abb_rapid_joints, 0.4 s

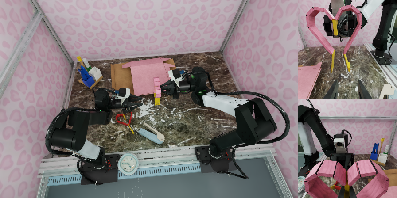R joints 22 82 41 38 -68 -2, 262 -27 256, 0 100 -1, 100 0 -1, 5. L joints -15 88 25 63 75 1, 240 66 189, -1 -100 0, -100 1 -2, 30. Camera -164 39 869, 52 -2 -85, -8 -100 -3
T_ROB_R: MoveAbsJ [22.4,81.8,41.2,38.4,-67.6,-2.2], vmax, fine, tool0;
T_ROB_R: g_MoveTo 5.5;
T_ROB_L: MoveAbsJ [-15.1,88.0,25.3,63.1,75.3,1.0], vmax, fine, tool0;
T_ROB_L: g_MoveTo 29.9;

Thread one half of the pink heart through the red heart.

T_ROB_R: MoveAbsJ [20.7,75.2,38.6,29.5,-63.6,-10.0], vmax, fine, tool0;
T_ROB_R: g_MoveTo 0.0;
T_ROB_L: MoveAbsJ [-12.3,85.6,23.1,62.4,77.4,-1.8], vmax, fine, tool0;
T_ROB_L: g_MoveTo 30.3;
